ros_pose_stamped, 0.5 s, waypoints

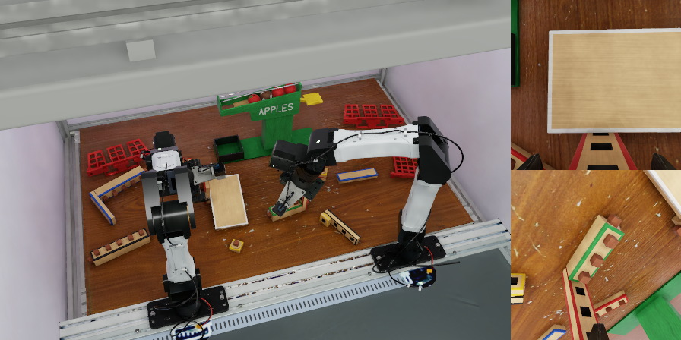R 193 -32 140, 36 5 -93, 71 64 31, 0. L 309 199 93, 24 -54 -81, -95 6 -32, 72. Camera -598 311 1164, 65 -19 -74, -27 -96 1
right_pose: {position: {x: 0.1927, y: -0.0320, z: 0.1404}, orientation: {x: 0.414, y: 0.891, z: 0.101, w: 0.158}}
right_gripper: {position: 0.0000}
left_pose: {position: {x: 0.3089, y: 0.1995, z: 0.0927}, orientation: {x: 0.619, y: -0.721, z: 0.299, w: 0.089}}
left_gripper: {position: 0.0717}

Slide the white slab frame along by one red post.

left_pose: {position: {x: 0.3095, y: 0.1951, z: 0.0742}, orientation: {x: 0.623, y: -0.723, z: 0.287, w: 0.081}}
left_gripper: {position: 0.0712}
